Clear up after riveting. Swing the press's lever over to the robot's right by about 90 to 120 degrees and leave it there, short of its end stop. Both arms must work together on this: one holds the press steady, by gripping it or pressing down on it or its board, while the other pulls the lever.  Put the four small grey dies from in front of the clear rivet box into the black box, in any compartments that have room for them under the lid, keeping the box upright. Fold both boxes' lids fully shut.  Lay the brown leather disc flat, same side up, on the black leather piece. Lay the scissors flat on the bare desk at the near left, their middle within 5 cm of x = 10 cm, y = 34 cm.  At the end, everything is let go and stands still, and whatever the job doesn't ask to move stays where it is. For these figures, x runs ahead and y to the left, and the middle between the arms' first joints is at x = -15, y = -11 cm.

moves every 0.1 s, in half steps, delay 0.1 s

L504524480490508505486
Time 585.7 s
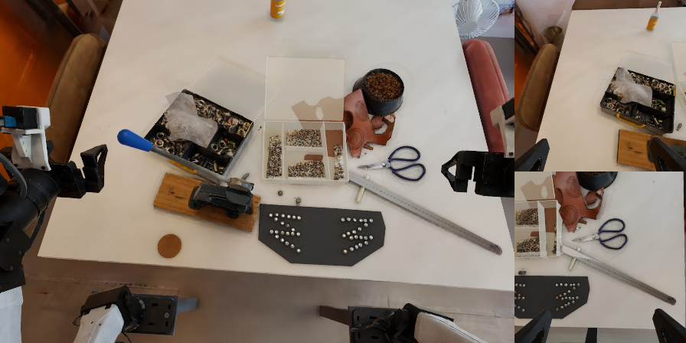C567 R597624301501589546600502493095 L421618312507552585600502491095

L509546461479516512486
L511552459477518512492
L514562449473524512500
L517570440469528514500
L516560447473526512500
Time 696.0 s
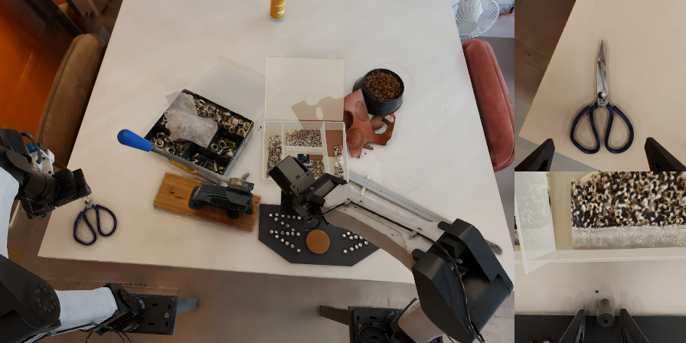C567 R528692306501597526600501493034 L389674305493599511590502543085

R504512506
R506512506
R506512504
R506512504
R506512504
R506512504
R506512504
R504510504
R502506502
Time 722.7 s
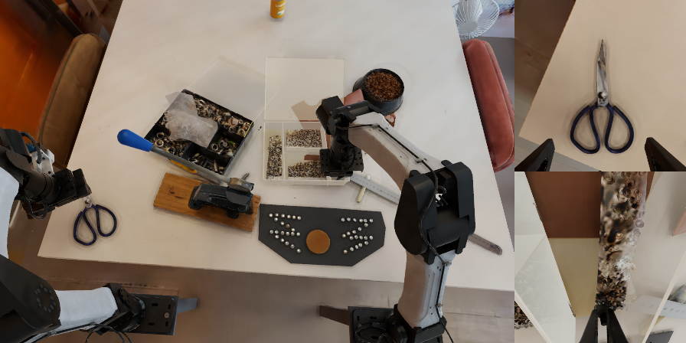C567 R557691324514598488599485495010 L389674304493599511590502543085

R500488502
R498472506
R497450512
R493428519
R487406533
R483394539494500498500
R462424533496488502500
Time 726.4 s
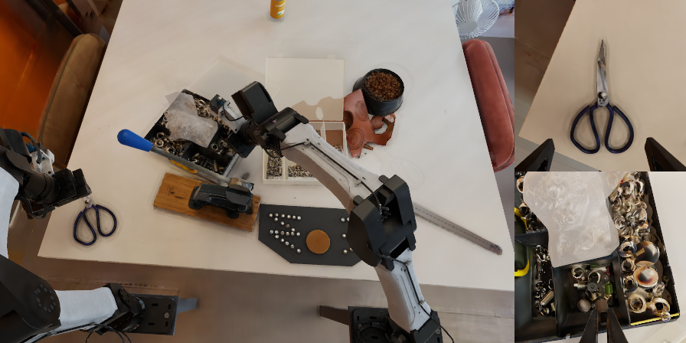C567 R484676347454582534559500581010 L389674304493599511590502543085

R437556519504490506500
R451542512504492506500
R461528509504494506500
R468518504504494506514
R470518504504496506514
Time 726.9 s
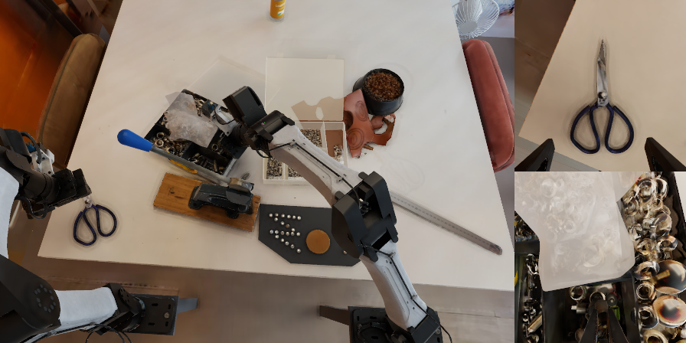C567 R479682349452582533556500583012 L389674304493599511590502543085

R470518504504496506509
R472518504502496506500
R474520502502496504500
R474520502502496504500
R484480495502496504500
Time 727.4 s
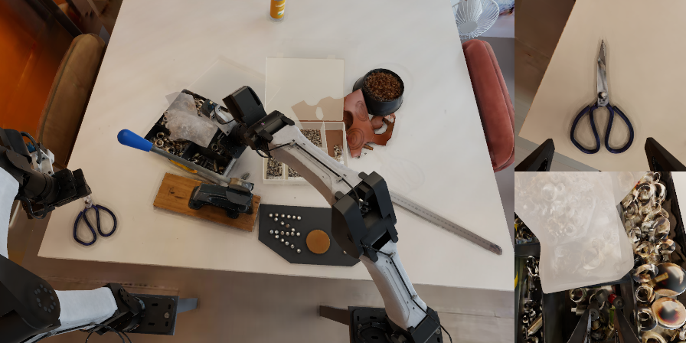C567 R479682349452581533556499583023 L389674304493599511590502543085

R495440490502496504500
R512408479500496502500
R524374476500498502500
R542382469498504494500
R553412462491510487500
R548460470489510485500
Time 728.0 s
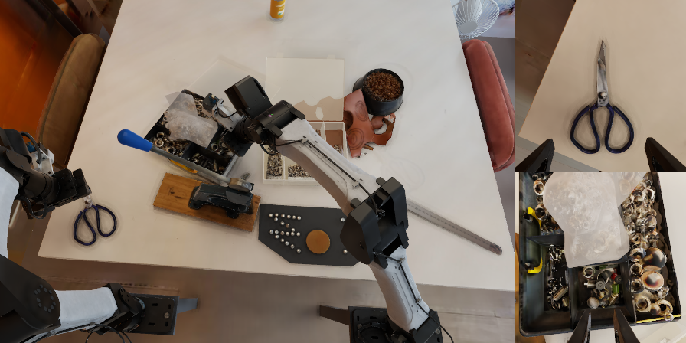C567 R484667343456584530556500583023 L389674304493599511590502543085

R546508466482514477525
R545534458478518474525
R538544451478520472513
R530548451480520473500
R518548450480518475500
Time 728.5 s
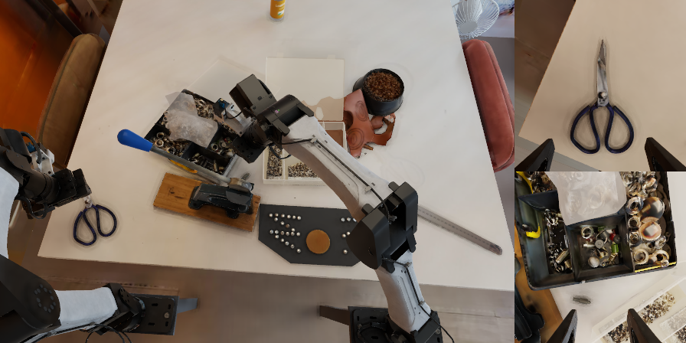C567 R493670336470593522562501578048 L389674304493599511590502543085

R507534463487512483500
R504530472491512487500
R502534478491510487500
R502536478491510487500
R500534478491508489500
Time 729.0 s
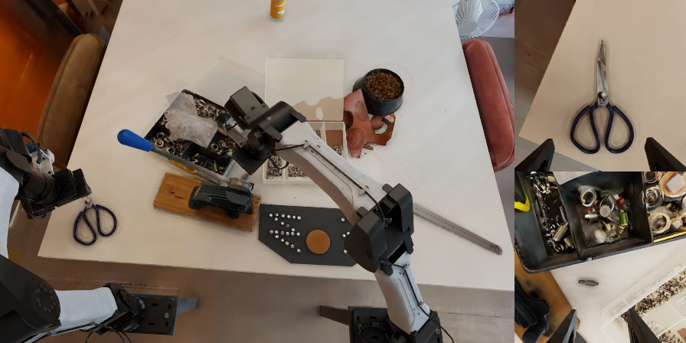C567 R496674329482597516568501573048 L389674304493599511590502543085

R499536482493508489500
R499540482493508490500
R499542482491506489500
R499542482491506489500
R495536486493504490500
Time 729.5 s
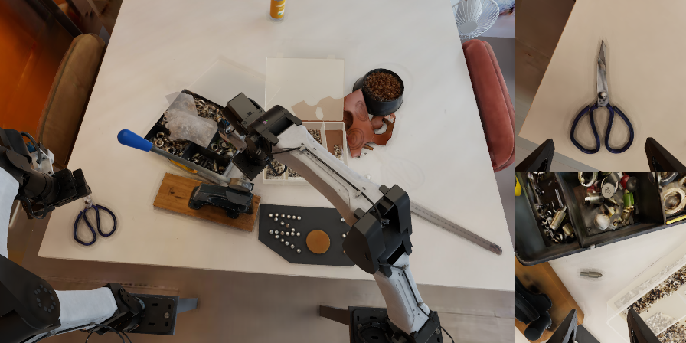C567 R497676326485598513570501572048 L389674304493599511590502543085

R493534490495504492500
R492534495496504494500
R492532497498502494500
R492532497498502494500
R492532497498502494500
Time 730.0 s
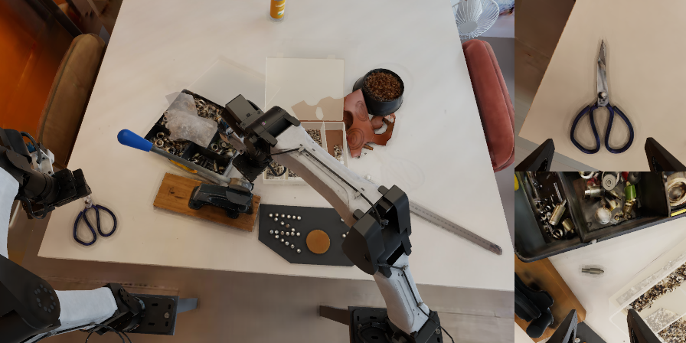C567 R498677325487598512571501571048 L389674304493599511590502543085

R490532497496502496500
R490532497
R492534497
R492532497
R492532499498502494500
R492534499498502494500
R492532497498500494500
R492534497
R490534497
R490532497
R490532497
R490532497
R490532497
R490532497
R492528499
R494514502
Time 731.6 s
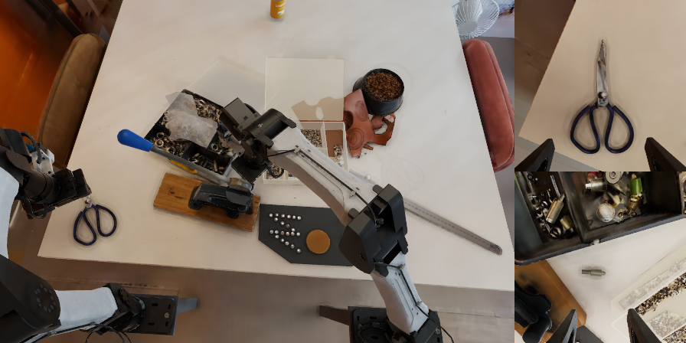C567 R497681324490599510571500571048 L389674304493599511590502543085

R496498506
R497492508
R496492506
R496492506
R496494506
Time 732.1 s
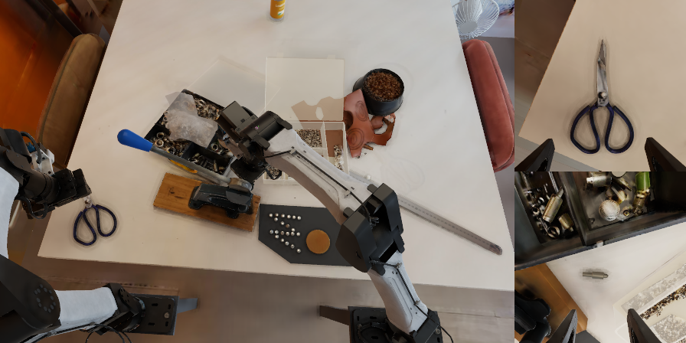C567 R497681324490599510571500571048 L389674304493599511590502543085

R496494506
R489514507504506500500
R483532509506512498500
R477542510506512498500
R479546508506510498500
R485538509504506500500
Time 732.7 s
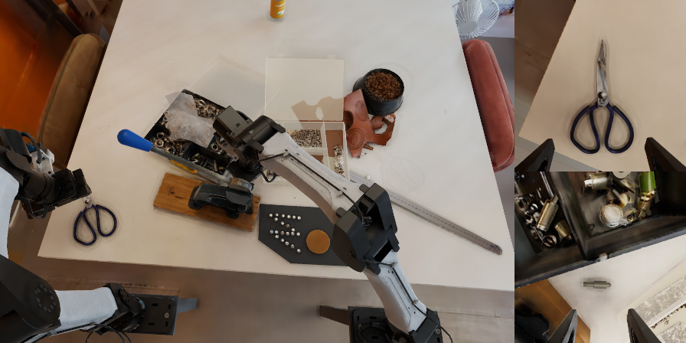C567 R494687324493599512573498568048 L389674304493599511590502543085

R489528511504504502500
R495526508
R496528504
R498532502
R498532502
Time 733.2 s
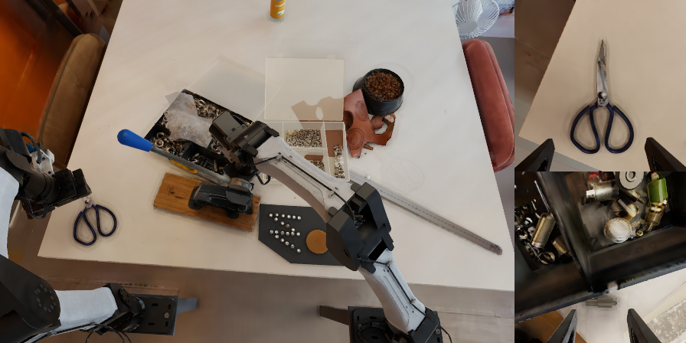C567 R493689326492599514574497567048 L389674304493599511590502543085

R500532500
R500528500
R500520498
R500516500
R502514498
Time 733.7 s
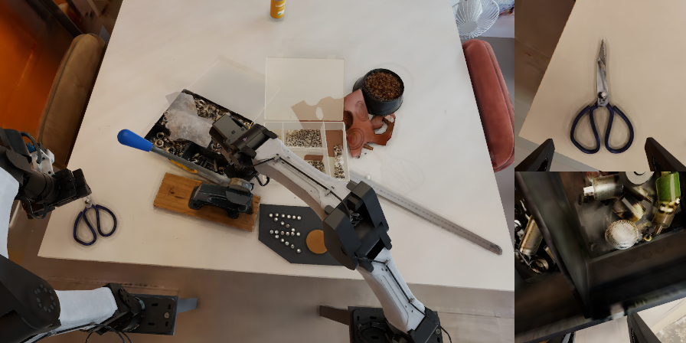C567 R492692326492599514575497567048 L389674304493599511590502543085

R502514498
R502514498
R502512498
R502512498
R502512498
R502512498
R502512498
R502512498
R502512498
R502512498
R502510498
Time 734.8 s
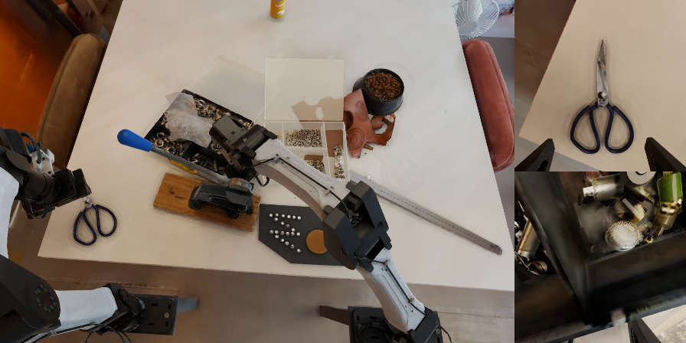C567 R492693326492599514575497566048 L389674304493599511590502543085

R502504498
R502504498
R502504498500500500495
R502504498500500500495
R502504500500500500494
R504504502500502498494
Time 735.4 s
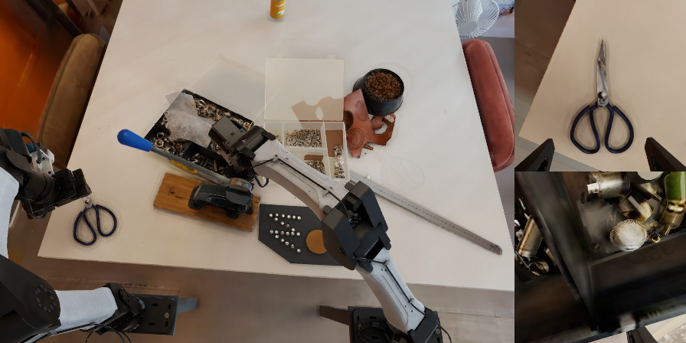C567 R492694326492599514574497567042 L389674304493599511590502543085

R504504502500502498494
R506504504500502498494
R508504503500502498494
R508504503500502498494
R508504503500502498494
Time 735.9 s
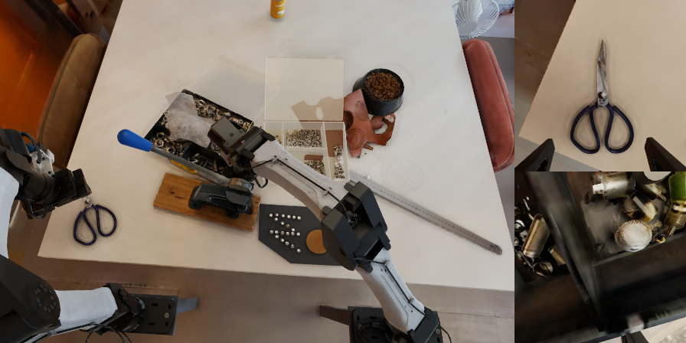C567 R491694325491599514575497567032 L389674304493599511590502543085

R508504503500500498494
R508504503500500498495
R508504503500500498507
R508504503
R508504503
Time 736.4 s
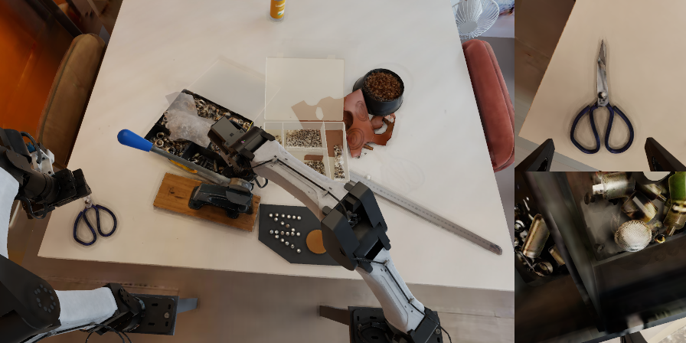C567 R491694325491599514575497567032 L389674304493599511590502543085

R508504503
R508504503
R506504502
R506504502
R506502502
R506504502
R508466499
R512430499
R515392507502500502500
R511364515507498508500
R504380528516494519500
R499402532522488526500
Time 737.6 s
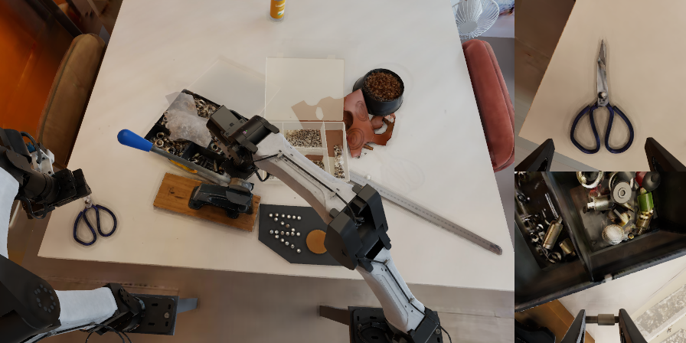C567 R492682328491598516575496567032 L389674304493599511590502543085

R487416539529484536500
R466406557538482545500
R447396570544480553500
R440392575547478557500
R436402573545476557500
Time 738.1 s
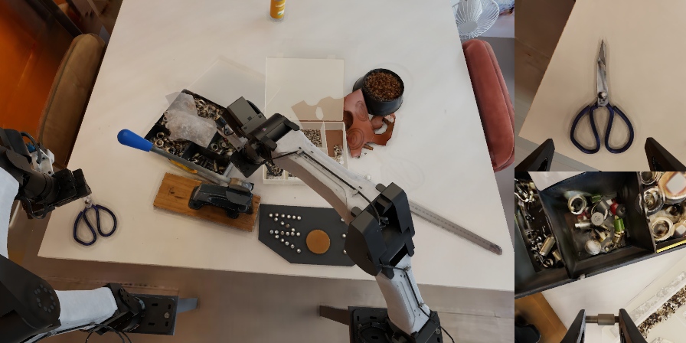C567 R494679333478594525571497571032 L389674304493599511590502543085

R433410569542474555500
R425436564533472544500
R420460554524472530500
R419478546518472521500
R429506536511478515500
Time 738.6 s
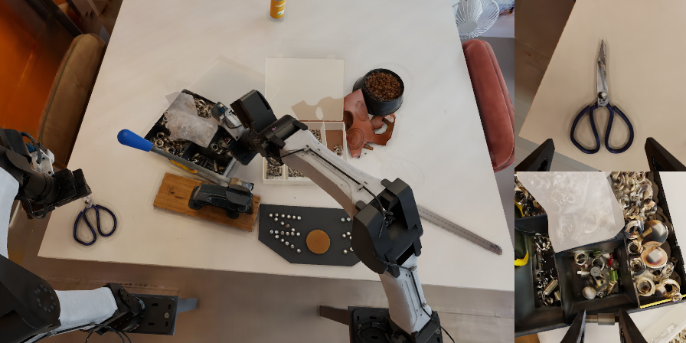C567 R484678345457583535561499579032 L389674304493599511590502543085

R442520523505482512500
R447514516505486512500
R445504516507488513500
R456496507505490512500
R464488501505492510500
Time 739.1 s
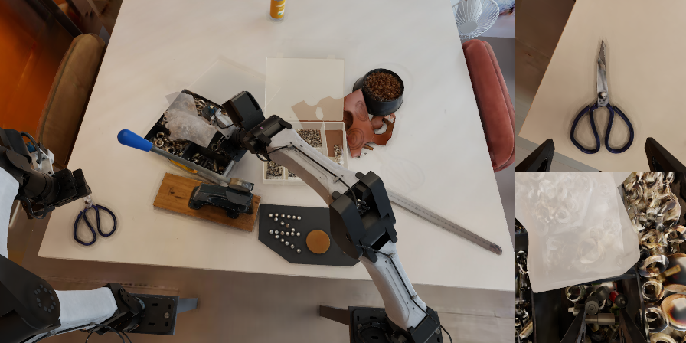C567 R479686349454582534558498582032 L389674304493599511590502543085

R472484496503492508514
R476482496501494508514
R478482496501494508509
R482480499501496508500
R482482499501496508500
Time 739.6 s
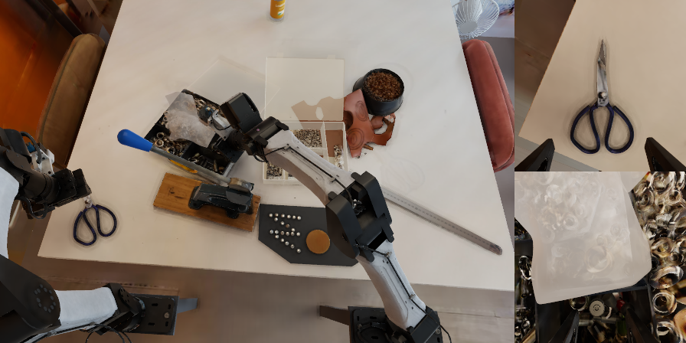C567 R477687349453582534557498582045 L389674304493599511590502543085

R482480499501496508500
R493436492501496508500
R505394486501496508500
R528364472501498512500
R549334460501502516500
R536346469506502520520
R543370489506506528520
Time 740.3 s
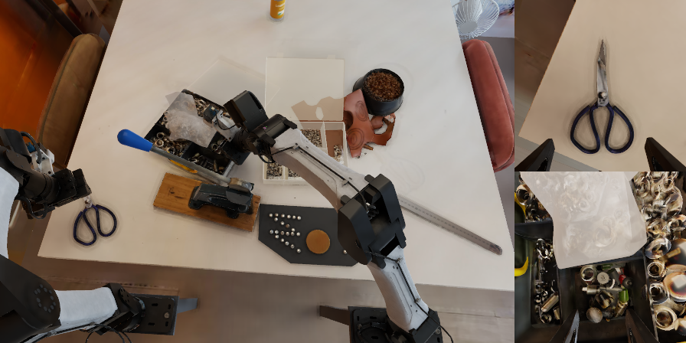C567 R484676343454583532557500582054 L389674304493599511590502543085

R554412494504512532511
R565444491499514532500
R565434513503516538500
R553408538510516545500
R550398548514516547500
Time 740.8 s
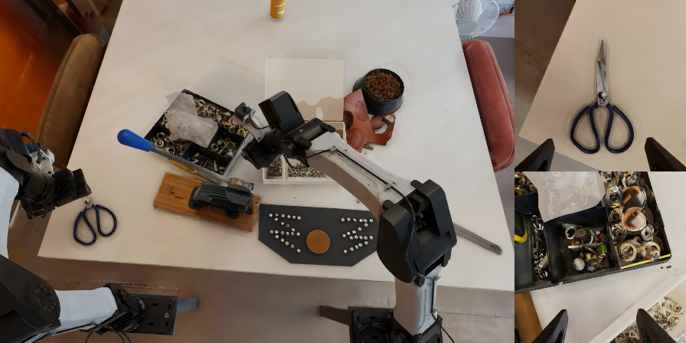C567 R499676340452582532565509575065 L389674304493599511590502543085

R525402538515508539500
R527408536513508537500
R533412536513508537500
R547414536511510539500
R537414533513508533500
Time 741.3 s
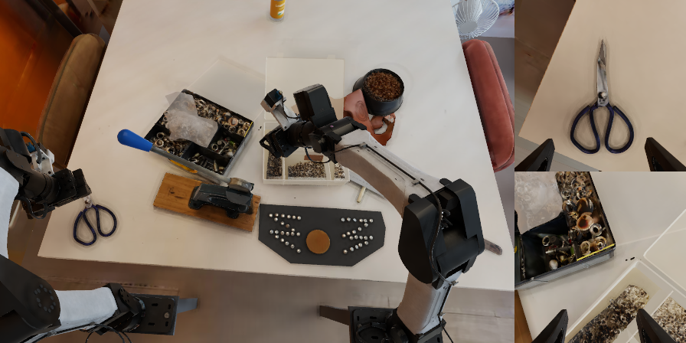C567 R513674347444574538572521566065 L389674304493599511590502543085

R539410537513508533500
R539410535513506535500
R549412534513508537500
R536416529512506531500
R541414531514506531500
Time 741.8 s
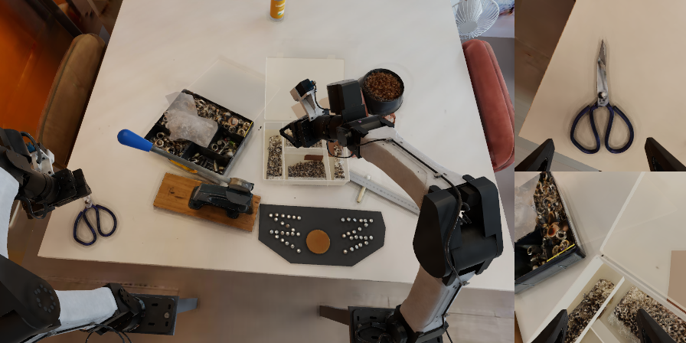C567 R527672354441568543577531557065 L389674304493599511590502543085

R541412533515506533500
R551414536513508535500
R540416529514506529500
R543418533514508529500
R541424535512508531500
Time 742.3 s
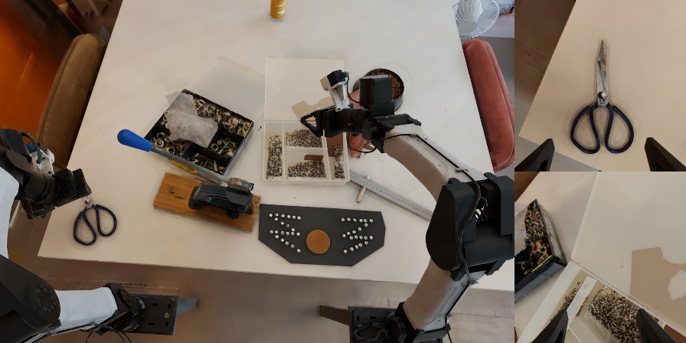C567 R539669360438561549578540548065 L389674304493599511590502543085

R551426540511510533500
R539434535510506527500
R541442543510506527500
R538448551510506529500
R543446563510508531500
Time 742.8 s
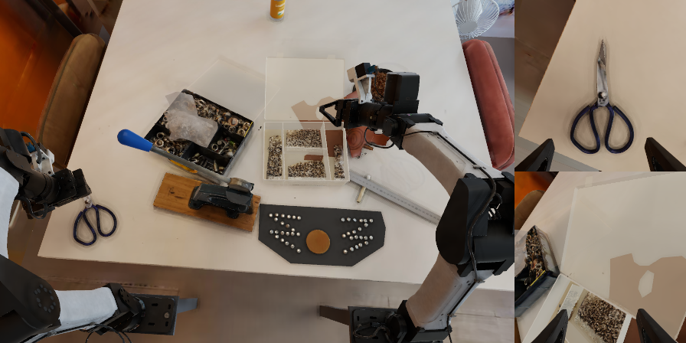C567 R549667366436554555576551540065 L389674304493599511590502543085

R550446572510510531500
R551442582510512531500
R545444585512510531500
R523446560512504523500
R519450561512504523500
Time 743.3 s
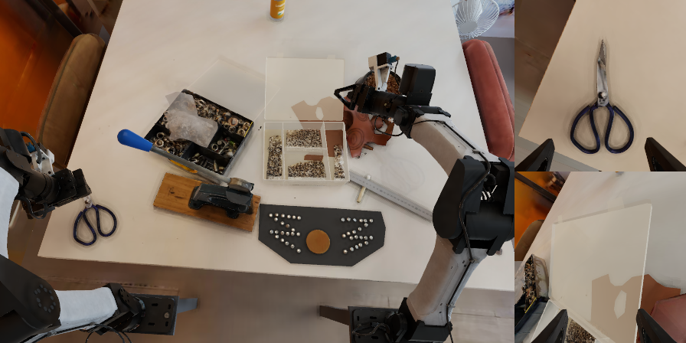C567 R561668379436546562573562530065 L389674304493599511590502543085

R517452567512506523500
R520454579512508525500
R516456557512504519500
R508460548511500515500
R497458544513496509500
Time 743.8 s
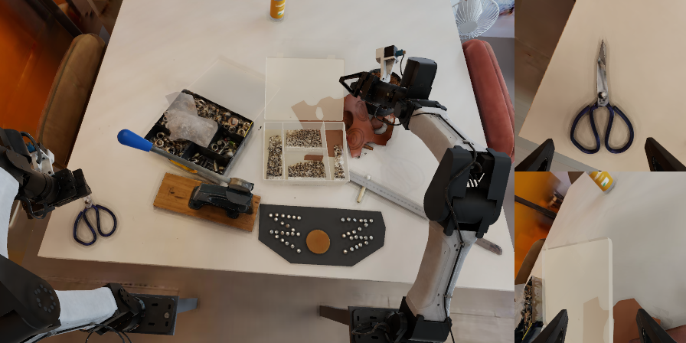C567 R565671389437541566568569523065 L389674304493599511590502543085

R492456547517494507500
R490460531512494505500
R490466521510494505500
R488466521508494505500
R488466525510494505500
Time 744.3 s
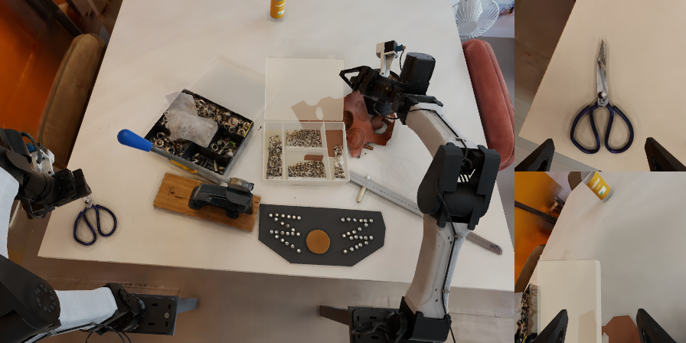C567 R566671395437539567568569524065 L389674304493599511590502543085

R488468523510494505500
R485470519508494503500
R483468519508494503500
R481466520510494503500
R483462515510494503500
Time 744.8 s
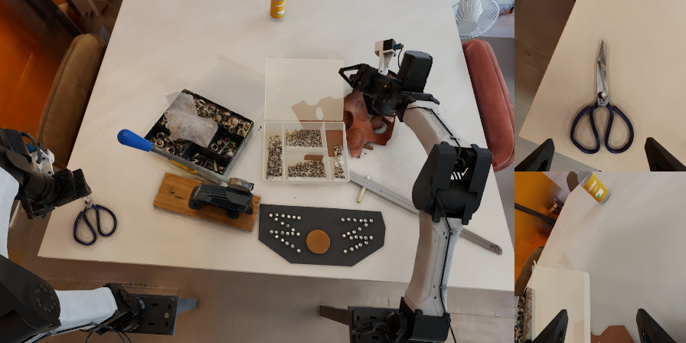C567 R566673398437538567567570524065 L389674304493599511590502543085

R481462510510494503500
R483460507510494503500
R483458507510494503500
R483458507510494503500
R483458507510494503500
R483458507510494503500
R483458507510494503500
R483458507510492503500
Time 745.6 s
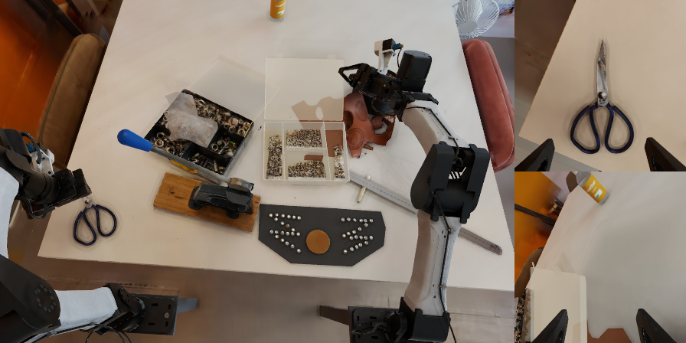C567 R566673399437538567567570524065 L389674304493599511590502543085

R482462505510494501500
R486474501506494502500
R490486499504496502500
R492486499
R494486498
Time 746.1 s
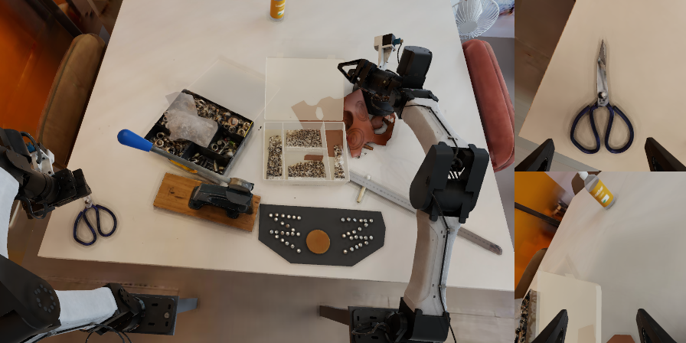C567 R565670400436536568567570527065 L389674304493599511590502543085

R494486498
R494488498
R494488498
R494488498
R494488498
R494488498
R494488498
R494488498
R496490498
R496492498
R498494498
R500494498
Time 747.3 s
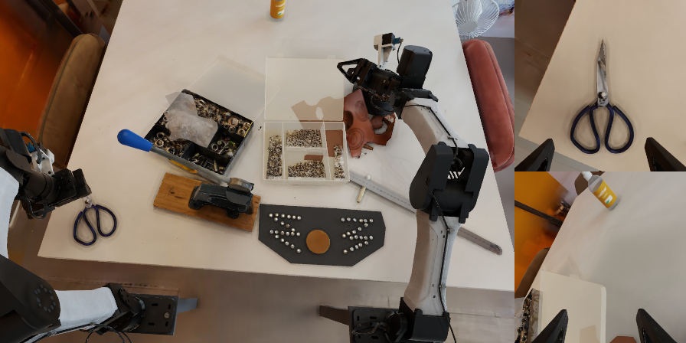C567 R564669400435534567566570529065 L389674304493599511590502543085

R500494498
R482494503
R462494507
R447492512
R441492517
R473478508513494493495
R510470493525486486495
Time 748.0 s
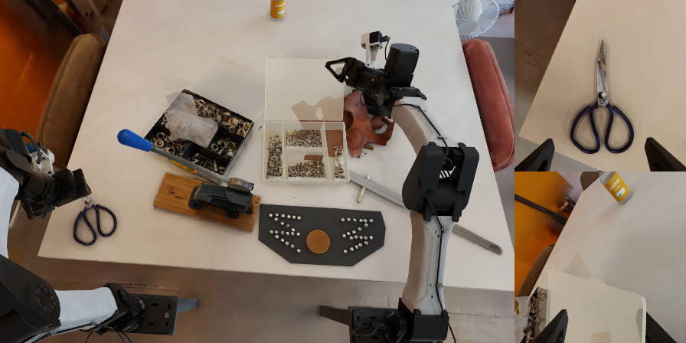C567 R554668400432534565564570531064 L389674304493599511590502543085

R528458476534480477494
R531442459542474473494
R526420446546472468494
R517390438554470468500
R511382433558468467500
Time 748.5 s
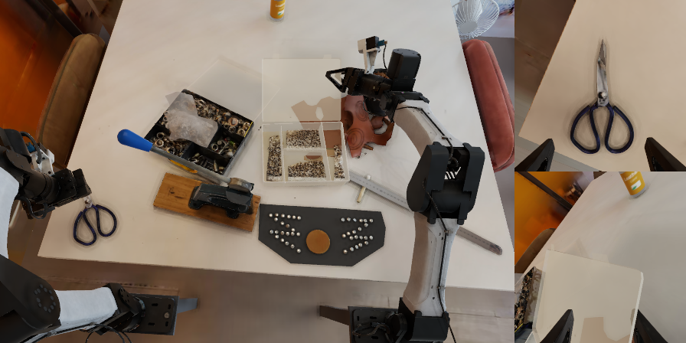C567 R555668394427534560566557548054 L389674304493599511590502543085

R508394425556468468500
R510416421554468468500
R512434417552468470500
R511446415552468470500
R509452411552468472500
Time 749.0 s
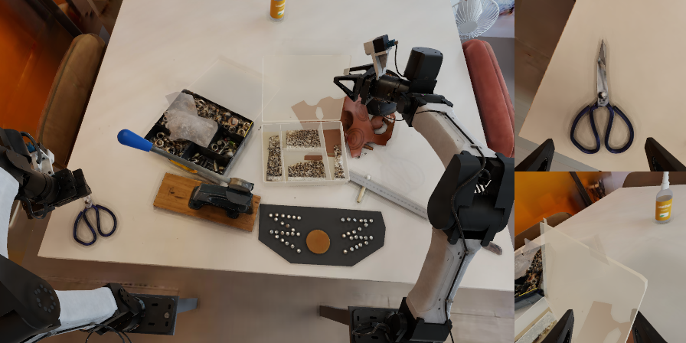C567 R556655379422530554562525575054 L389674304493599511590502543085

R509458407552472472500
R508464403554476472500
R509466429542482479500
R509472433544488478500
R511480431548492476500
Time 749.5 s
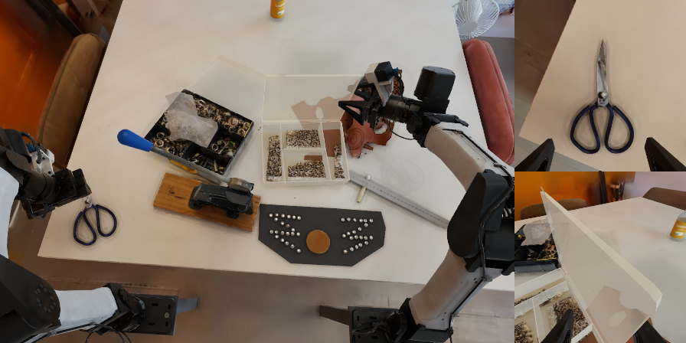C567 R555653363419529550552497586054 L389674304493599511590502543085

R513488435541494481500
R513488441544496478500
R516494443550496476500
R516498447542498479500
R518504450546498476500
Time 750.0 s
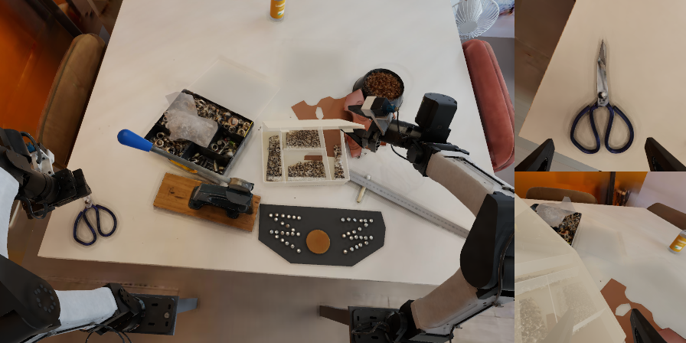C567 R555659348419528551546476585054 L389674304493599511590502543085

R519510454550498472500
R517510461542500477500
R517520465544500474500
R520528468548502472500
R520524472542504475500
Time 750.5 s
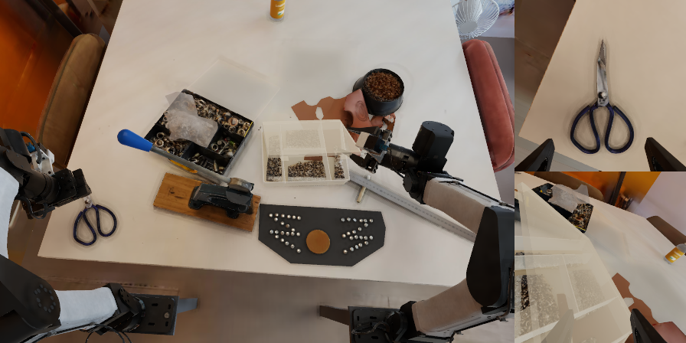C567 R555665338420527554539455580054 L389674304493599511590502543085

R520530478544504472500
R521532486548502472500
R537534489540502475500
R552534496531504480500
R576512502521504486500
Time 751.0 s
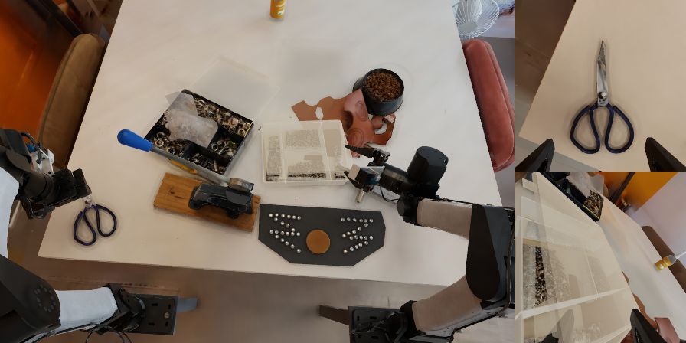C567 R557674332423525558530434569054 L389674304493599511590502543085

R586494499513502491500
R568492497506500496500
R535478511489500507513
R506466522471500516513
R493456535460504523508
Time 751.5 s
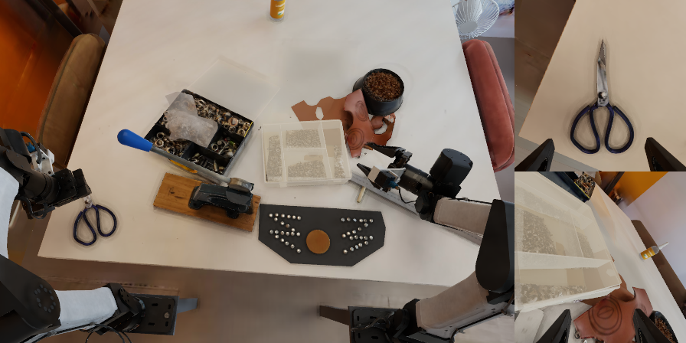C567 R570673334426524563530429563062 L389674304493599511590502543085

R487454537450508528500
R476464530444510532500
R472474528440514533500
R464486527438516531500
R460492529440518531500
